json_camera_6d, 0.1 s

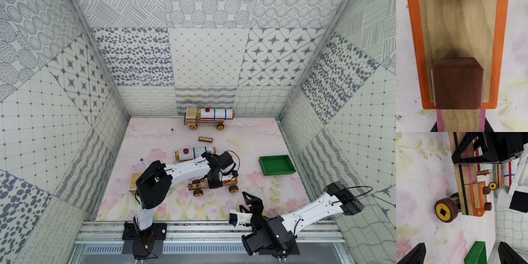R 210 320 743, -31 -36 88, 9 -93 -35, 75. L 92 269 840, 17 60 78, 14 77 -62, 31. Camera 894, 0 -63 -78
{"right": {"position": [0.210, 0.320, 0.743], "rotation": [-0.945, 0.030, -0.325, 0.091, -0.932, -0.351], "gripper": 0.075}, "left": {"position": [0.092, 0.269, 0.840], "rotation": [0.975, -0.215, -0.052, 0.137, 0.769, -0.624], "gripper": 0.031}}

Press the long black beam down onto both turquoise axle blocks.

{"right": {"position": [0.210, 0.320, 0.743], "rotation": [-0.945, 0.030, -0.326, 0.091, -0.933, -0.349], "gripper": 0.076}, "left": {"position": [0.092, 0.270, 0.841], "rotation": [0.976, -0.212, -0.046, 0.137, 0.766, -0.629], "gripper": 0.000}}
